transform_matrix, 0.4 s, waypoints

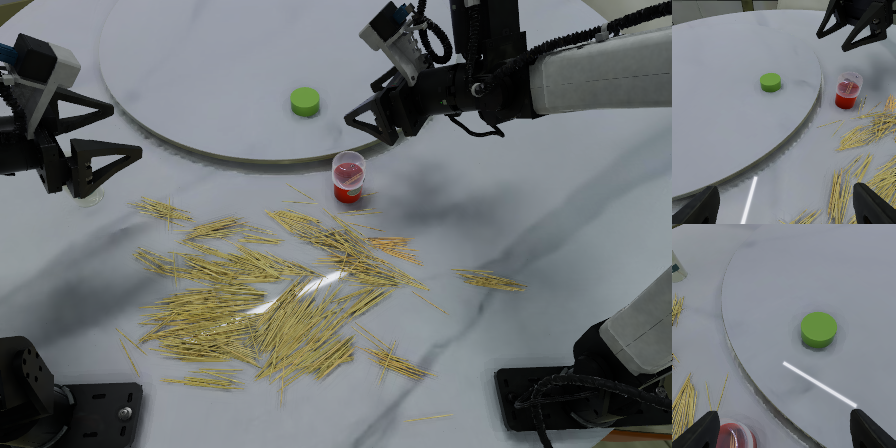R 379 -72 132, 41 75 -53, 85 -52 -8, 79. L 289 236 174, 53 -76 -38, -83 -56 -2, 79. Camera -86 2 561, 53 -4 -85, -4 -100 3
right matrix: 0.333 0.850 0.409 0.379 0.415 -0.521 0.745 -0.072 0.846 -0.079 -0.527 0.132; gripper: 0.079
left matrix: 0.195 -0.827 0.527 0.289 -0.322 -0.562 -0.762 0.236 0.927 -0.021 -0.375 0.174; gripper: 0.079

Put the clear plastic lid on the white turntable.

right matrix: 0.213 0.899 0.382 0.352 0.392 -0.437 0.810 -0.095 0.895 -0.023 -0.446 0.146; gripper: 0.080
left matrix: 0.156 -0.917 0.367 0.305 -0.378 -0.399 -0.836 0.170 0.913 -0.009 -0.408 0.169; gripper: 0.080
